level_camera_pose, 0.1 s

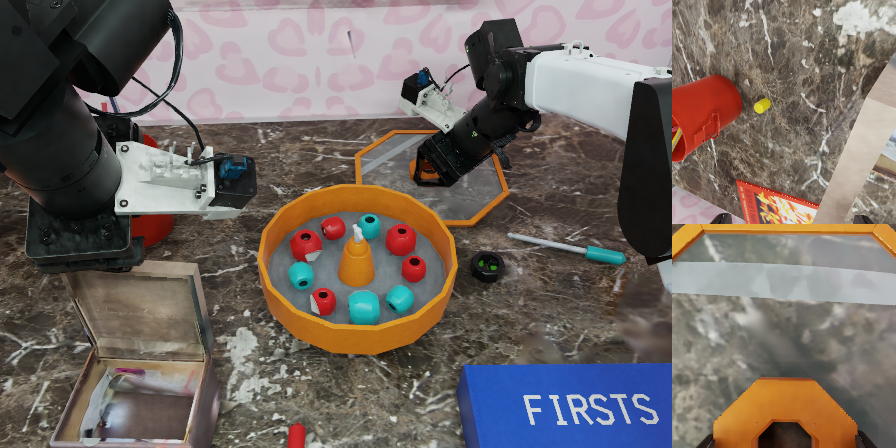R 143 526 654, -38 85 37, 70 0 72, 58. L -175 328 331, -6 91 42, 12 42 -90, 55. Camera 543, 0 70 71, 100 0 0
R536631413462585537570500572058 L456582333494591542512542410055

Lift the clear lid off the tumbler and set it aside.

R536632413462585537570500572078 L461582329497595531496531405054
